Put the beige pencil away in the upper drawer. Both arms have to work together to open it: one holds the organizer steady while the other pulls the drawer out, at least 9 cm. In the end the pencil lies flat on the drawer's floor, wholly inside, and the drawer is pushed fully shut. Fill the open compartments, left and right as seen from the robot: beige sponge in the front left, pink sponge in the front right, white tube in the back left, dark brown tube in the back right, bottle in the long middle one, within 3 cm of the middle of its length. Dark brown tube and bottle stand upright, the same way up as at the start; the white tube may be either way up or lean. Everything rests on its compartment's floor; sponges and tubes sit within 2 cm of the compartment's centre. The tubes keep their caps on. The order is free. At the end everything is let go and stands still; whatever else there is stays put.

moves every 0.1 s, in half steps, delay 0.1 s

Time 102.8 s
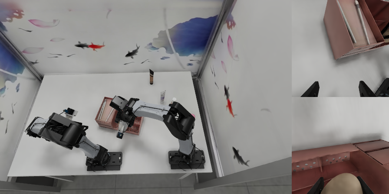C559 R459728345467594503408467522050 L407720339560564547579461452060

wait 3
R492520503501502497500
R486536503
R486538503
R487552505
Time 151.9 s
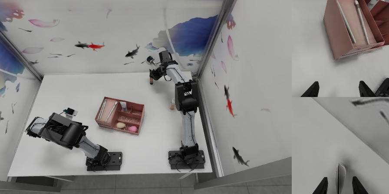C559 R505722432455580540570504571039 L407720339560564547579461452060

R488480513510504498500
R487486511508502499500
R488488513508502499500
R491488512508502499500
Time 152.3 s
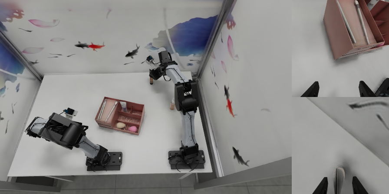C559 R504722433455579542571503570039 L407720339560564547579461452060

R491490510508502499500
R492490507506502498500
R491492505
R491490505504502499495
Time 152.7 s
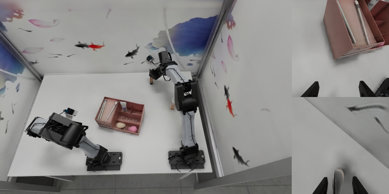C559 R504722433455578543571502570039 L407720339560564547579461452060

R493490505504502499495
R493490505504502499492
R496490506504500499492
R500490504504500499492
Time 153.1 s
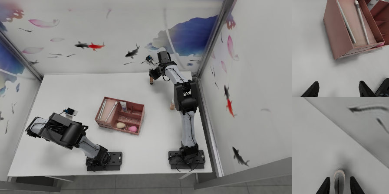C559 R503722433456579543572502570030 L407720339560564547579461452060

R500490506504500500492
R500490506503500501492
R500490504503500501492
R501492502503500501492
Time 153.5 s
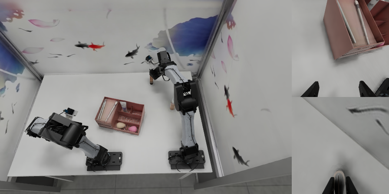C559 R503722434456578544572501570018 L407720339560564547579461452060

R501494502502500499493
R501494502500500500494
R500494500500500500495
R500494500500500500495
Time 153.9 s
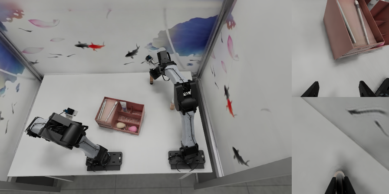C559 R503721434456578545572501569014 L407720339560564547579461452060

R501500497500500500506
hold
hold
hold
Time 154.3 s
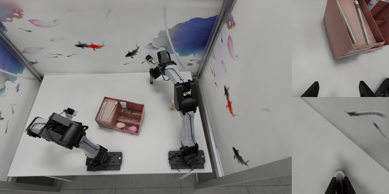C559 R503721434456578545572500570014 L407720339560564547579461452060

R501476497
R500452496
R497418486501504502500
R492392477503508503500
R487372458503514503500
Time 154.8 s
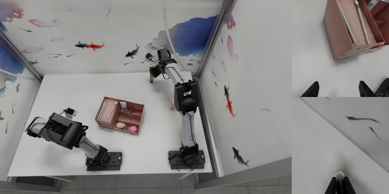C559 R503716434457578545573501569014 L407720339560564547579461452060

R480358446504516505500
R478354440504520505500
R482358439502522506500
R483368436499526503500
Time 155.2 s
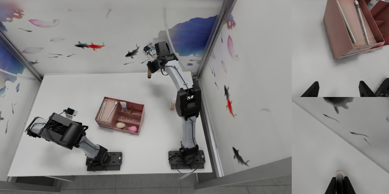C559 R499693427458575551577500564014 L407720339560564547579461452060

R484380433494528502500
R479402414492534501500
R478420395489540500500
R485454388489542498500
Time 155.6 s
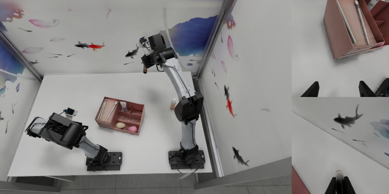C559 R493672416462573557583501555014 L407720339560564547579461452060

R492472398493542498500
R504486411495544498500
R514504446497536497500
R507510450496536495500
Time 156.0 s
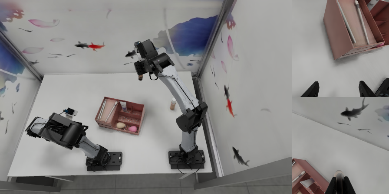C559 R488665398469574560590503543014 L407720339560564547579461452060

R501514444496538495500
R491512429496540495500
R496508444497532497500
R503512445497534497500
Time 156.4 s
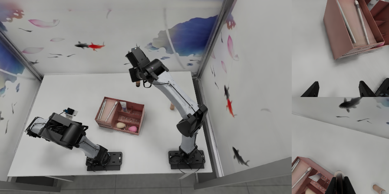C559 R483666388478576561595503531014 L407720339560564547579461452060

R505518445496538495500
R499524432495542493500
R497520446497532492500
R506538459500532494500
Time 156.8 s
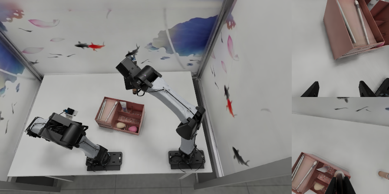C559 R480668376485578561598504520014 L407720339560564547579461452060

R511558471504532492500
R509572471503530490500
R504576477506520493500
R507568495511516500500
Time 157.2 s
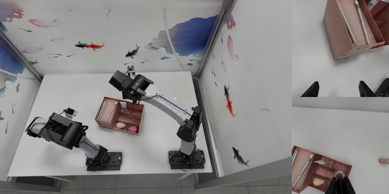C559 R479678369495580559600499509014 L407720339560564547579461452060

R514564508511514502500
R505550513512510504500
R497540516512508504500
R497532516511506502500
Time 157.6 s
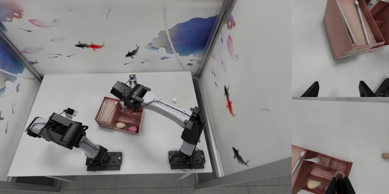C559 R481690367498581559600498505014 L407720339560564547579461452060

R501528515511506500500
R504520511511504500500
R506516511510504498500
R507512508510504498500
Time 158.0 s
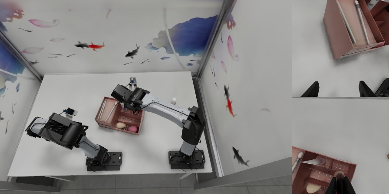C559 R480695368498580560600500504014 L407720339560564547579461452060

R507512508510504498500
R509514507508504497500
R509516507508504497500
R507510508508504497500
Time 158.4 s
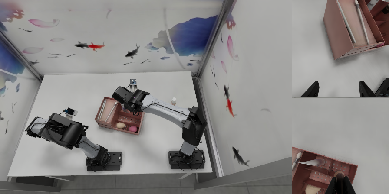C559 R480698368497580560600501504014 L407720339560564547579461452060

R509506507507504495500
R509500507507504495500
R511500507507504495500
R511500507507504495500
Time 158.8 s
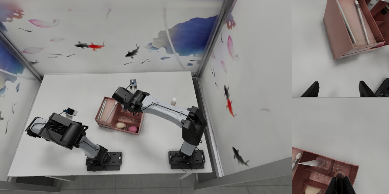C559 R479699368497579561600501504014 L407720339560564547579461452060

R511500507507504495500
R510500505505504496500
R507500502
R504498500
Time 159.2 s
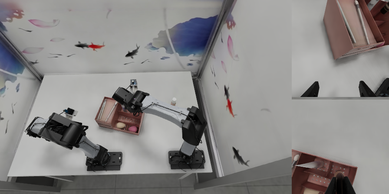C559 R480699369499578562600500503014 L407720339560564547579461452060

hold
hold
hold
hold
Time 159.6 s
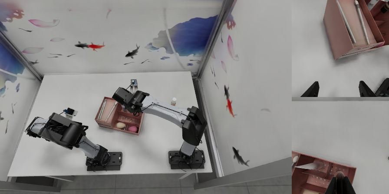C559 R481699369499577563600499502014 L407720339560564547579461452060

hold
R498522501
R498542501
R496562501
R492566503
R488544507
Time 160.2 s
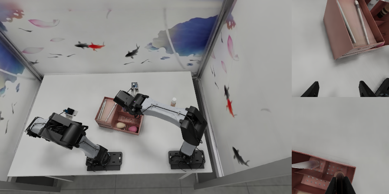C559 R482706368501578562600497502014 L407720339560564547579461452060

R484538508
R484534508504500505500
R488540507
R489536506
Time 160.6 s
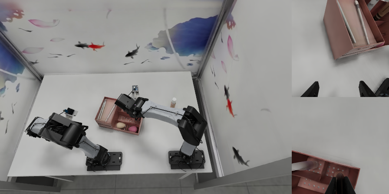C559 R482712368500578563600499502014 L407720339560564547579461452060

R490532508
R490530508
R491534505
R493530505
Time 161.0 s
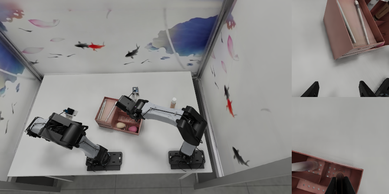C559 R481714368499577564600500502014 L407720339560564547579461452060

R493534505
R495536504
R495538504
R495534504
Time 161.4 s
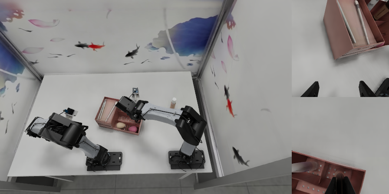C559 R481716368498577564600501502014 L407720339560564547579461452060

R495526504
R495522504
R497520503
R497522503496500495514
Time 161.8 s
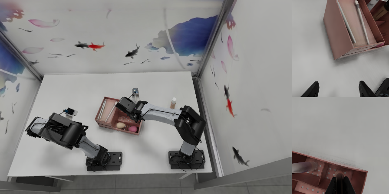C559 R481717369498577564600501502014 L407720339560564547579461452060

R497522503496500495513
R498518501497500497508
R498510501
hold
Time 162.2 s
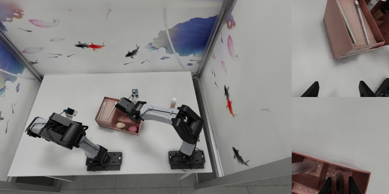C559 R481720369500577563600499502027 L407720339560564547579461452060

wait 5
R500484487
R497468475
R499444468
R496422467
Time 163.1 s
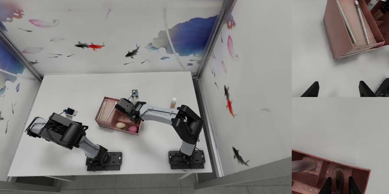C559 R480720367500578562600498502027 L407720339560564547579461452060

R529402481505510502521
R566392489507520502521
R596422495506528500520
R609458496506532498509
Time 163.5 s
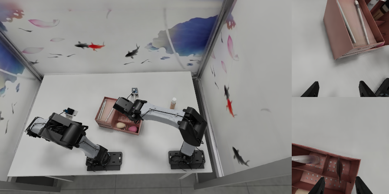C559 R483709364501578563600500499049 L407720339560564547579461452060

R614488498505534496505
R613516495504532492500
R604524494506530493500
R598526494508528497500
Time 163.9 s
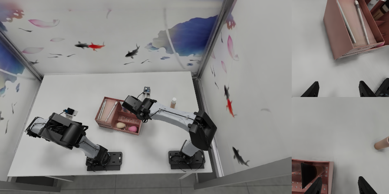C559 R498709364513577562598498483056 L407720339560564547579461452060

R567510497509520501500
R563508503510520503500
R564510506512522504500
R576520504511524502500
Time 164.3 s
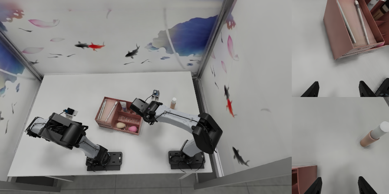C559 R510714363521577561596496472056 L407720339560564547579461452060

R561512503511520500500
R548504504511516502500
R541500506510514503500
R544502505510514503500
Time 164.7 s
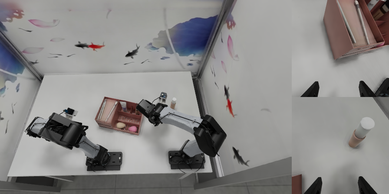C559 R519719363527575560593496462056 L407720339560564547579461452060

R539502503509512501500
R532500501509510501500
R527498503508508499500
R525494504506508500500
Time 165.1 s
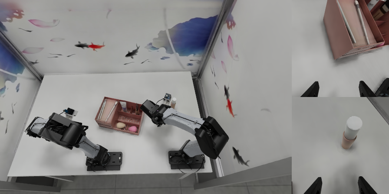C559 R524722363530575559590497457056 L407720339560564547579461452060

R525494504506508500500
R526496501506508500500
R527498499506506500500
R521494499506504500500
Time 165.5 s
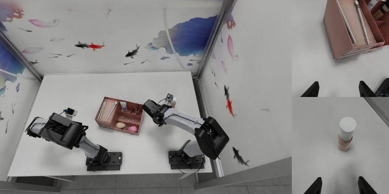C559 R526723363532574558589497454056 L407720339560564547579461452060

R515490501506504500500
R509486501506502500500
R509488501506502498500
R509488501
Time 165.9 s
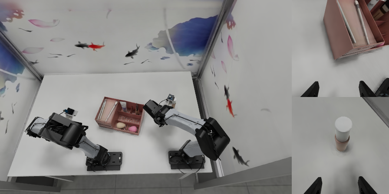C559 R527723363532574559588498453056 L407720339560564547579461452060

R511488500
R508490499
R508492499
R506498498
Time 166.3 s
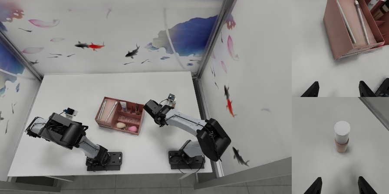C559 R528722364533573560588500453056 L407720339560564547579461452060

R505502496
R503502497
R503502497
hold
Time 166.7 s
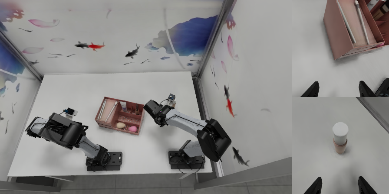C559 R529722363534572560588499452056 L407720339560564547579461452060

hold
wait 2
R508510516
R519520534
R523530551
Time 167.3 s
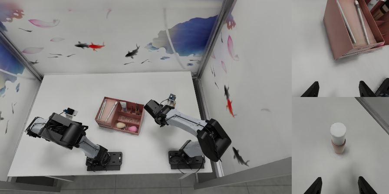C559 R531722364535572559587498451056 L407720339560564547579461452060

R515534558499494503500
R496528546500488504500
R488526543498486505500
R488524543500486506500
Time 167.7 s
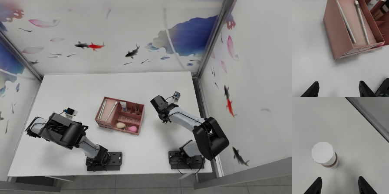C559 R537726370538572558585497448056 L407720339560564547579461452060

R487520535498488505500
R490520531498490505500
R488518530498490505500
R490520531498490505500
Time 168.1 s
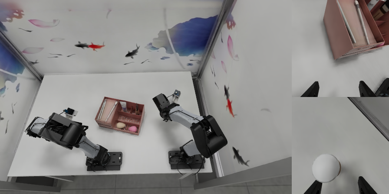C559 R538728374537572559586497449056 L407720339560564547579461452060

R488518526498490505500
R485516523500490504500
R487516522500490504500
R489518523498492505500
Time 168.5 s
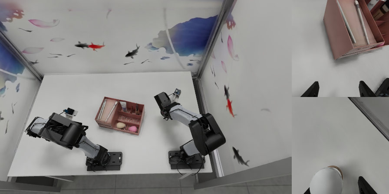C559 R539729377537571559586498449056 L407720339560564547579461452060

R492518524498492505500
R489516523498492505500
R486512520500490504500
R482510515500490504500
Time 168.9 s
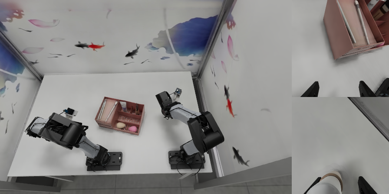C559 R541731379537572559586497449056 L407720339560564547579461452060

R481508513500492506500
R483510511498492505500
R484512508498492505495
R484510508498492505495
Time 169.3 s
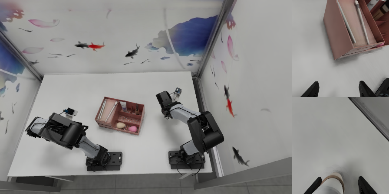C559 R540731380536572560587498450055 L407720339560564547579461452060

R486508507498494505492
R491504505499496503492
R495502504501498502492
R497498503501500502492
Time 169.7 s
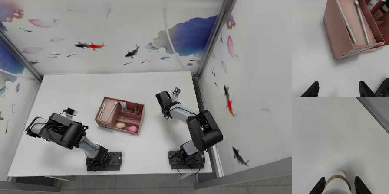C559 R539732380533573560588499452044 L407720339560564547579461452060

R499498503500500500492
R500498500500500500492
R501498502500500500492
R501498502500500500492
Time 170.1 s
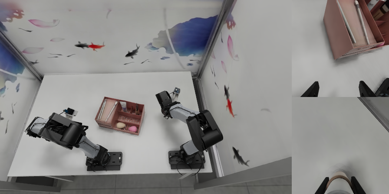C559 R538732381533573560588499453032 L407720339560564547579461452060

R501498502500500500492
R500498500502500499495
R500498500502500499495
R500498500500500500506
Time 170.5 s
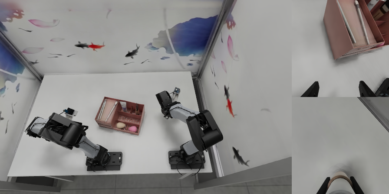C559 R539732381533573560588499453030 L407720339560564547579461452060

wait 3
R498474501
R496452501
R474428510503498503500
R452410515508498505500
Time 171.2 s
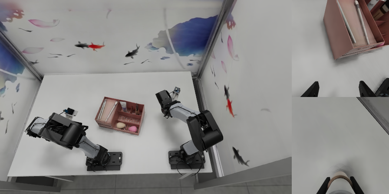C559 R538730381533574559588498453030 L407720339560564547579461452060

R425404515510496509500
R409406508508496510500
R408408500508498510500
R412414492505500509500
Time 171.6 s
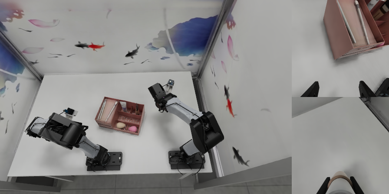C559 R524714385524572565591506459030 L407720339560564547579461452060

R416420480505502507500
R418420473505502507500
R421416465505502507500
R425414459505502507500
